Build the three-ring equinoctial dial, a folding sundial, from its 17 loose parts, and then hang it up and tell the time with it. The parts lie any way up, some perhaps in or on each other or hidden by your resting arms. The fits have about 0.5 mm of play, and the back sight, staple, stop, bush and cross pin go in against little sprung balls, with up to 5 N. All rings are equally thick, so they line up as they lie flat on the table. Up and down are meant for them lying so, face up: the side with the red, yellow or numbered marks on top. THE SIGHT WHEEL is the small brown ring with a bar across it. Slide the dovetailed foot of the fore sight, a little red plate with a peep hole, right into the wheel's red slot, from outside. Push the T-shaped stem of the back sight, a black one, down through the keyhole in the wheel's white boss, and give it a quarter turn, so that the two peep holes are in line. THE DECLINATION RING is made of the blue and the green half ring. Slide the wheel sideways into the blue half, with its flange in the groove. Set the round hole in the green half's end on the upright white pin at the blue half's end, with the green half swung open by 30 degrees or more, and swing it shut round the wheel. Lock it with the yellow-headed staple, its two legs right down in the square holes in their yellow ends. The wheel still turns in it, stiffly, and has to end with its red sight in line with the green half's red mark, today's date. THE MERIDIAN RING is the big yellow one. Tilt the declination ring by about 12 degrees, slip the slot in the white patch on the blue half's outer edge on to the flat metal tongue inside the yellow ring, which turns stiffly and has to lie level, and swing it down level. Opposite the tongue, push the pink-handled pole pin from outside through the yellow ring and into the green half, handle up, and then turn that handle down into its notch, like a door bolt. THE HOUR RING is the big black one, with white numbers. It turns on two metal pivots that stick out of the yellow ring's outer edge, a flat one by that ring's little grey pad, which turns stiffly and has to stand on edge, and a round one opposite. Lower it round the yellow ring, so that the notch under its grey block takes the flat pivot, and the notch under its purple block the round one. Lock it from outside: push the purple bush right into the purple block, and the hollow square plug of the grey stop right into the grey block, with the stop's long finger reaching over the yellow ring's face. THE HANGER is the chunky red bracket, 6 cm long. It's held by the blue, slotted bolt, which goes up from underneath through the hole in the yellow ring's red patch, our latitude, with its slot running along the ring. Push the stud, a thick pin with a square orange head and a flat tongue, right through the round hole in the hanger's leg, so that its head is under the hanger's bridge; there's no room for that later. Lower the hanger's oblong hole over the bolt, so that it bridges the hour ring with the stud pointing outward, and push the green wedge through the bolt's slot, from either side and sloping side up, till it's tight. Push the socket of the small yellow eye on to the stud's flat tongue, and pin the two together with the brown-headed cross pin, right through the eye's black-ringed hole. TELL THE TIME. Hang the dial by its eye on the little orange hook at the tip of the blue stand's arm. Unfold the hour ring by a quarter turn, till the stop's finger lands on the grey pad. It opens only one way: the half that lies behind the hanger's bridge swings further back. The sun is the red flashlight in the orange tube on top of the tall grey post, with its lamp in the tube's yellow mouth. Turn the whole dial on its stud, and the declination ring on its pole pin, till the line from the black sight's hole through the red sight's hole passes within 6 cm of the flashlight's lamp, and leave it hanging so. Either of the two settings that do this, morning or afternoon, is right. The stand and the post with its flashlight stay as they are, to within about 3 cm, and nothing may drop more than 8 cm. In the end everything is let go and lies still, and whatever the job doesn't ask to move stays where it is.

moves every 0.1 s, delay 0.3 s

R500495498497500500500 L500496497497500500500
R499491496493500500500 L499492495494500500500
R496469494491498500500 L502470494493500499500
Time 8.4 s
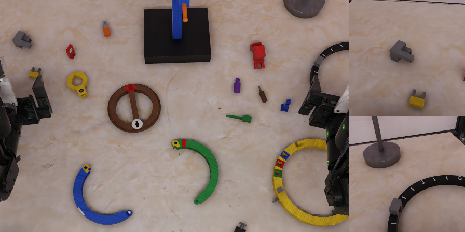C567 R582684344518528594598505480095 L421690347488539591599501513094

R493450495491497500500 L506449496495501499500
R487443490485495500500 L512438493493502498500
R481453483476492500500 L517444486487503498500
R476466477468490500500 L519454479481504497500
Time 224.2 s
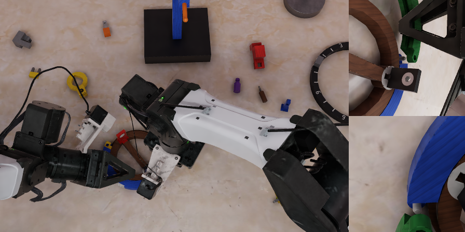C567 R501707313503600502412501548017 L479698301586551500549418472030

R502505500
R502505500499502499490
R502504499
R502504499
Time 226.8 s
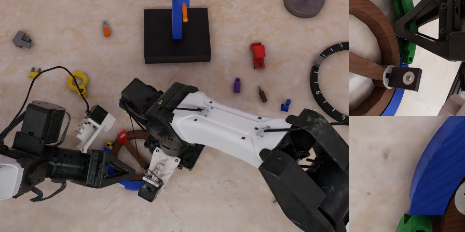C567 R501709313504600502412503547017 L479698301586551500549418472030

R500500501500502500490
hold
hold
R501500501500503500490
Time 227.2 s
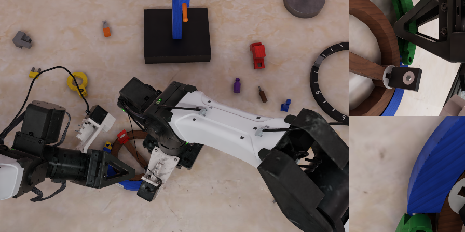C567 R501709313504600502411503546017 L479698301586551500549418472030

R500500501500503500490
R500500502500504500490
R501500502500503500490
R501500502
R500500502501502500490
R500500501
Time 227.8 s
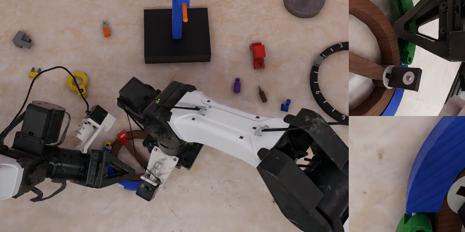C567 R501709313505600502412503548017 L479698301586551500549418472030

R500500502501502500490
hold
R500500502500502501490
hold
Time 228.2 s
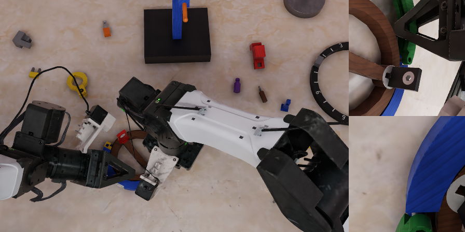C567 R501709313505600501413503550017 L479698301586551500549418472030

R501500502
R501500502501500501490
R501500502
R501500502501498501490
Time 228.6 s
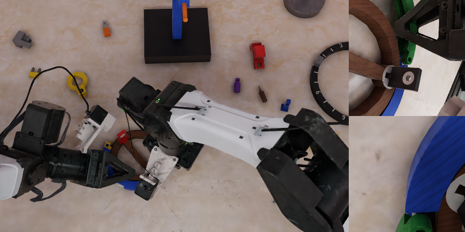C567 R501709313505600501414503551017 L479698301586551500549418472030

R502500502
R502500502
R502500502500498501490
R502500502
R501499502
hold
R500498498
R500498498
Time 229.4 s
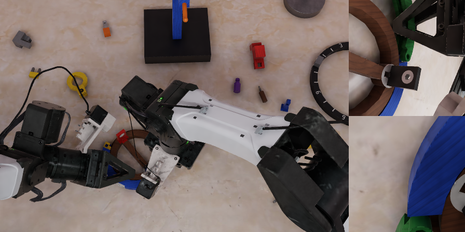C567 R501709313504600501414503550017 L479698301586551500549418472030

R500498498
R500498498
R501498498
R501498498
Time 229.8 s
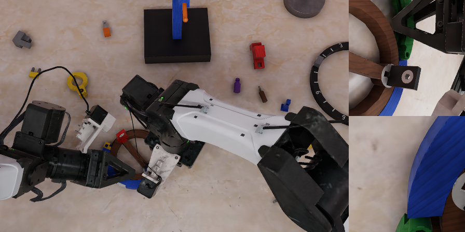C567 R502709314504600502413502549017 L479698301586551500549418472030

R501498498
R501498498
R501498499
R501498499
R501498499500499499490
R500498499
hold
R500499499500498500490
hold
R499499499501497500490
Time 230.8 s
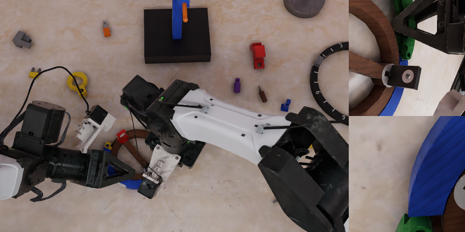C567 R502709314504600502413503549017 L479698301586551500549418472030

hold
hold
R499501498
R499501498
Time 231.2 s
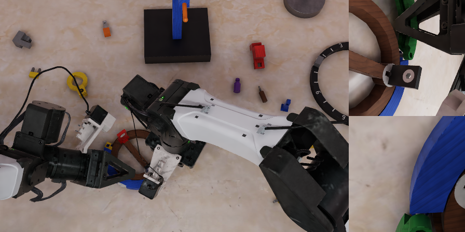C567 R502709314504600502412503548017 L479698301586551500549418472030

R499501498
R499501498500501500490
R499502499
hold
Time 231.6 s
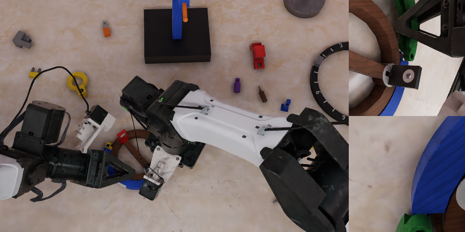C567 R502708313505600502412503547017 L479698301586551500549418472030

R499501499500502501490
R499502498
R499502498500503500490
R499501498500503500490
R499501499499503500490
R499502499
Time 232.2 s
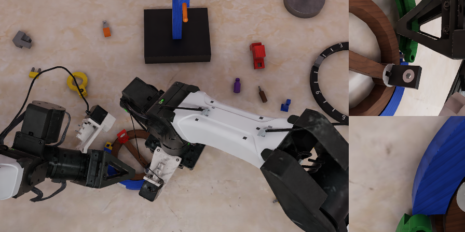C567 R502708313504600503412503547017 L479698301586551500549418472030

R499502499
R498502499499503500490
R498502499
R498502499
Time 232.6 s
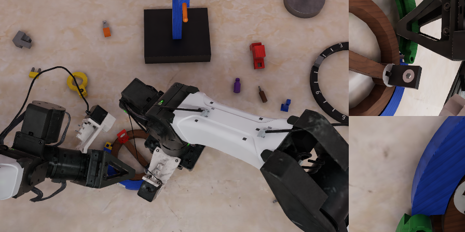C567 R502708313504600503413503549017 L479698301586551500549418472030

R498501499
R497501500
R497501500
R497501501
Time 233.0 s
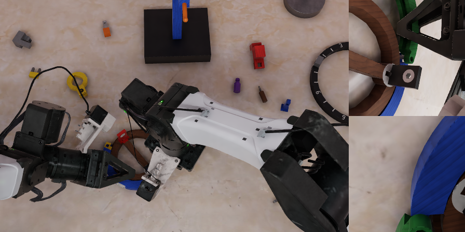C567 R502708312505600503414503551017 L479698301586551500549418472030

R499503501499499500490
R501504501
R501505501499498499490
R501505502
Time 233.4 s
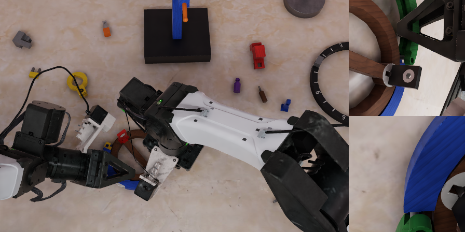C567 R501708313504600503414502551017 L479698301586551500549418472030

R501505502499497499490
R501504503499497499490
R501504503499497499490
R502504503499497499490
R502504503499497499490
R502504503499497499490
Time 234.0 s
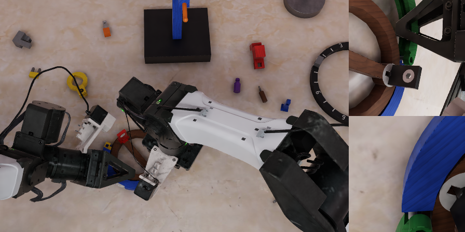C567 R500708313504600503413502550017 L479698301586551500549418472030

R502504503499497499490
R503504503499497499490
R503504502
R503504502
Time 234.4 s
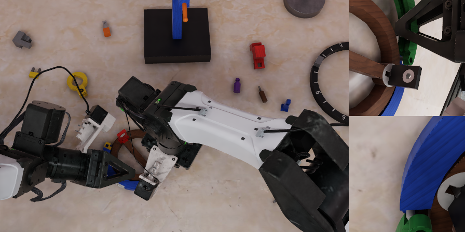C567 R500708313503600503412502548017 L479698301586551500549418472030

R503504501
R503504501499500499490
R503504500
R503503500500502499490
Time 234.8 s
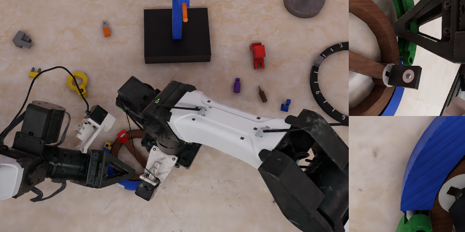C567 R500708313503600503412502547017 L479698301586551500549418472030

R503503499
R503503499
R503505499
R503506498
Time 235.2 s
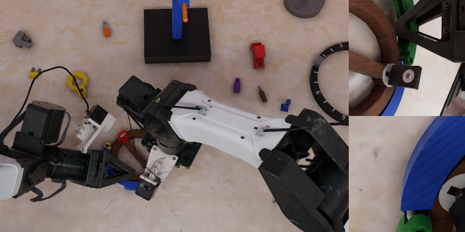C567 R500708313503600502411502547017 L479698301586551500549418472030

R504509498
R504511498
R504511498
R504511498
R504511498
R504511498
R504511498
R504511498
R504511498
R504511498
R504511498
R504511498
R504511498
R504511498
R504511498
R503507498
R502502499500501499490
R501499499
R500497499500501500490
R501497499500502500490
R502497499500504499490
R502498499500505499490
R503498498500506499490
R502498499501506499490
R503498499501506499490
R504498499501506499490
R504498499501506499490
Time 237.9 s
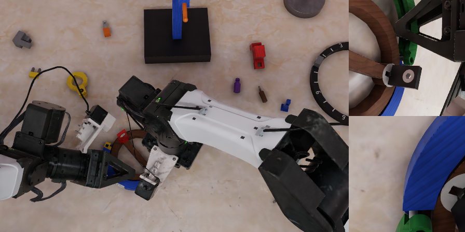C567 R500708313504600502413502549017 L479698301586551500549418472030

R505498499501506499490
R506498498501506498490
R506498498501506498490
R506498498501506498490
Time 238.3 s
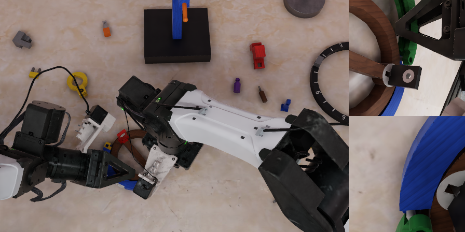C567 R500708313504600502415502552017 L479698301586551500549418472030

R506498499501505498490
R506498499501504498490
R506498499501503498490
R505498499
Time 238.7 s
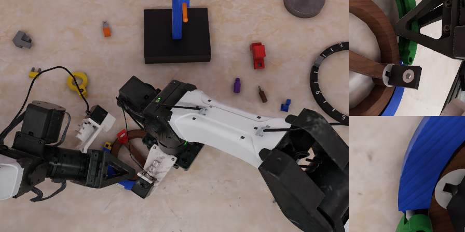C567 R501708313504600501417503555017 L479698301586551500549418472030

R505498499
R503498499
R501497500
R499496501
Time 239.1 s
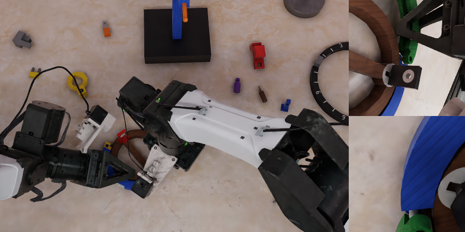C567 R502708312505600501418504557017 L479698301586551500549418472030

R499496501
R499496501
R499496500
R499496500
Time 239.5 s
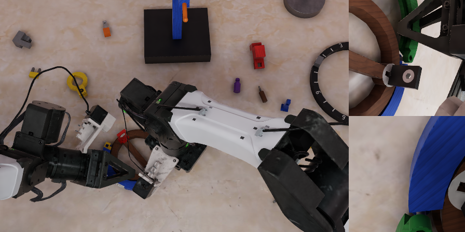C567 R502708312507600501419505558017 L479698301586551500549418472030

R499497500
hold
hold
hold
hold
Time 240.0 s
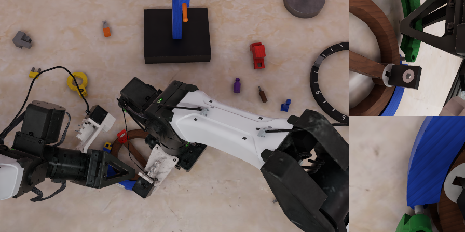C567 R502707312506600502419504558017 L479698301586551500549418472030

R499502499
R498503498
R498503499
R498502500
R497502500
R497502500
R497502500
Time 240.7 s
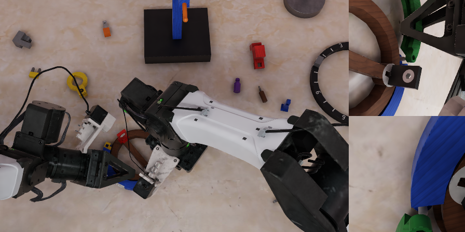C567 R503708312506600502419504558017 L479698301586551500549418472030

R497502500
R498502500
R498502500
R498502500
R499502500
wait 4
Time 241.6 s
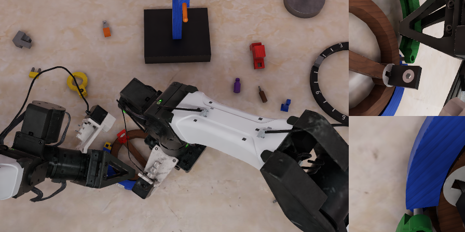C567 R502708312506600502419503558017 L479698301586551500549418472030

hold
hold
hold
hold
hold
R501501499
R501502499
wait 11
R500501500
hold
R500502500
R500502501
R500502501
hold
hold
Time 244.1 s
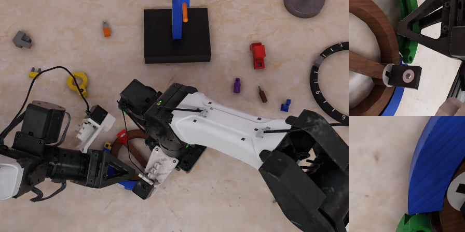C567 R502709312506600502419504558017 L479698301586551500549418472030

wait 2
R500502500
R499503500
R500505500
R500505501
R500503501
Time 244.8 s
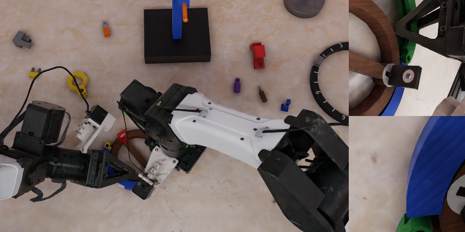C567 R502709312506600502419504558017 L479698301586551500549418472030

hold
hold
hold
hold
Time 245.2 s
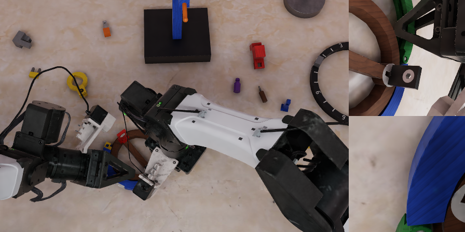C567 R502710312506600502419504558017 L479698301586551500549418472030

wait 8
R499502500499500500514
R499501500499500500507
R499502500500500500505
R498502501
hold
hold
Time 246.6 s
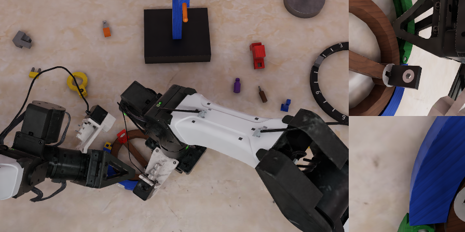C567 R502710312506600502419504558025 L479698301586551500549418472030

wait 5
R500495499
R500489498499500499500
R500480498
R500470498
R506458499499504500500
R511450500500508501500
R520444503500514503500
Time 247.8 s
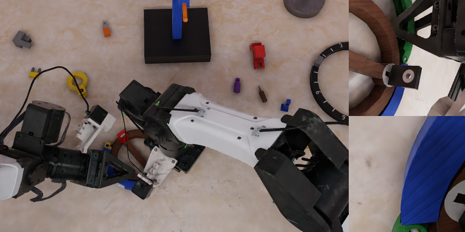C567 R502710312506600502419504558024 L479698301586551500549418472030

R527437507502518504500
R524443506502516505500
R526446505502518505500
R528449502502520505500
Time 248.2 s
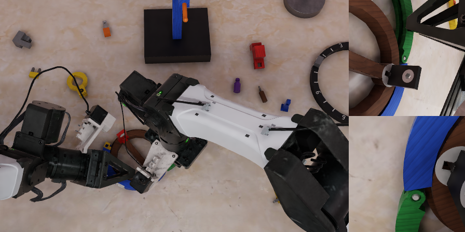C567 R503703313506600500423505564024 L479698301586551500549418472030

R523458499501516504500
R528457499501518504500
R532459497501520505500
R538458496501524505500
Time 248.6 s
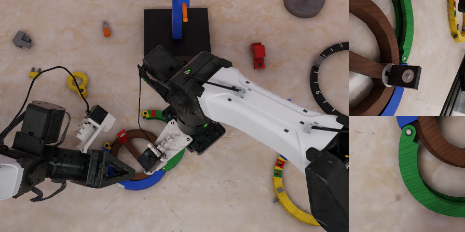C567 R510692317501600502436499576024 L479698301586551500549418472030

R541456497501526506500
R539458495502526507500 L502500503497497505470
R538462492501526507500 L504500505495495511470
R537466490501526507500 L511495512494492517489
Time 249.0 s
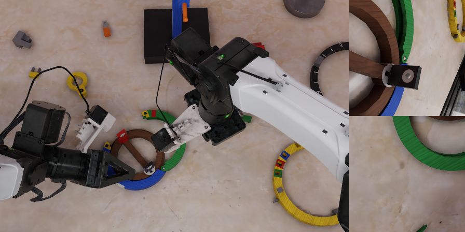C567 R518685320497600503452495588024 L479698301586551500549418472030

R535467490501526507500 L516489518495490521500
R535470488501526507500 L518490521494488523500
R534472487501526507500 L515495520493486526500
R534475485502526508500 L512503519491485527500
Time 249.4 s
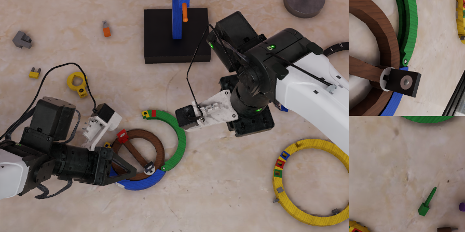C567 R529677321491599507477491597024 L483697302581559500557422475000

R533476485502526508500 L510509518490484529500
R531478485503526508500 L508514517489484530500
R529479487503526509500 L508513516490484530500
R528483485503526509500 L507513515491485530500
